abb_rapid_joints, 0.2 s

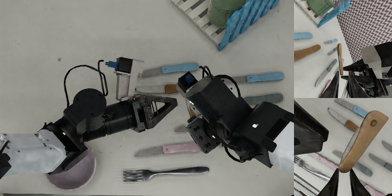R joints 46 74 46 -39 5 8, 206 -105 87, 32 23 -92, 62 -79 2, 23. L joints -46 96 26 57 23 -59, 238 -40 118, 34 -92 -20, -34 -32 88, 20. Camera -2 -3 853, 32 1 -95, 1 -100 -1
T_ROB_R: MoveAbsJ [45.7,73.9,46.0,-39.1,4.8,8.1], vmax, fine, tool0;
T_ROB_R: g_MoveTo 23.0;
T_ROB_L: MoveAbsJ [-46.2,96.0,26.1,57.2,22.6,-58.9], vmax, fine, tool0;
T_ROB_L: g_MoveTo 20.0;

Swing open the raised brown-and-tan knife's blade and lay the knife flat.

T_ROB_R: MoveAbsJ [44.9,71.9,46.6,-37.0,4.1,7.4], vmax, fine, tool0;
T_ROB_R: g_MoveTo 0.0;
T_ROB_L: MoveAbsJ [-46.8,96.8,27.6,57.2,21.3,-58.5], vmax, fine, tool0;
